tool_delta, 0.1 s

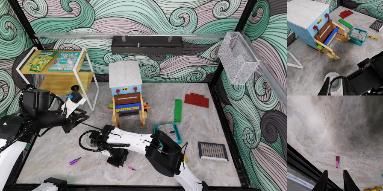R -105 823 269, 17 98 -10, 41 2 91, 26. L -238 553 365, 61 61 51, 61 6 -79, 21. Camera 885, 0 76 65, 100 0 0

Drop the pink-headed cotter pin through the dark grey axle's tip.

R487502504498492500499 L500500500500500500499
